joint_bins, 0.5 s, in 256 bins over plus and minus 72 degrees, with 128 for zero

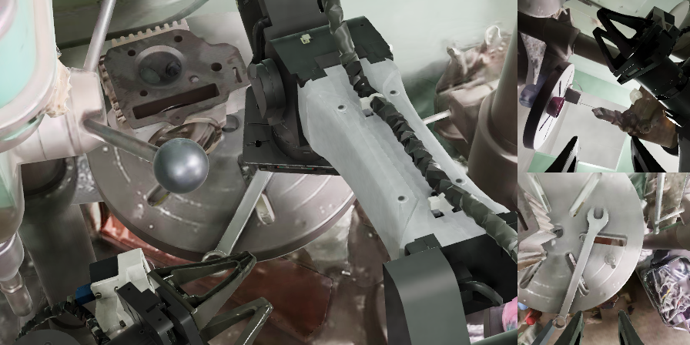R joints 17 104 83 -50 7 21, 401 -132 570, 35 -2 -94, -7 -100 -1, 33. L joints -52 95 20 75 1 -113, 249 -82 611, 61 -79 -1, 32 23 92, 49. Camera -115 -89 1386, 52 0 -86, -2 -100 -1

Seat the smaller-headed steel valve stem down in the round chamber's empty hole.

126 130 129 127 129 128 91 128 128 128 128 128 128 137
